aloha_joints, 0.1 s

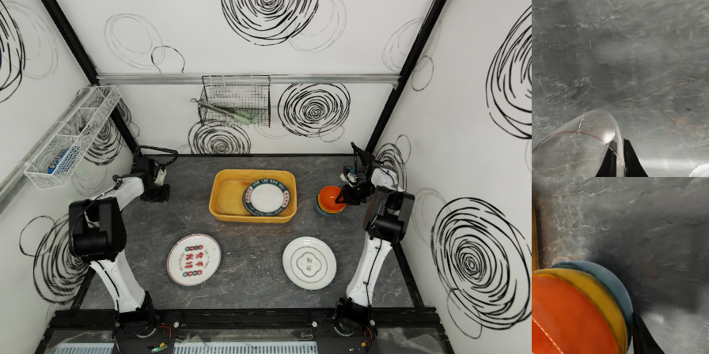R joints -22 131 104 -63 -30 -26, 441 -379 44, 18 47 -86, 14 -88 -45, 25. L joints 6 111 79 -32 -1 8, 452 364 66, 41 6 -91, 0 -100 -7, 5. Camera -133 -57 883, 65 -1 -76, -1 -100 1
[0.106, 1.944, 1.373, -0.567, -0.011, 0.146, 0.06, -0.382, 2.288, 1.822, -1.104, -0.526, -0.453, 0.28]

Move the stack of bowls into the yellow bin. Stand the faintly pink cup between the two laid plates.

[0.105, 1.947, 1.389, -0.587, -0.009, 0.153, 0.00, -0.384, 2.295, 1.821, -1.112, -0.539, -0.455, 0.00]
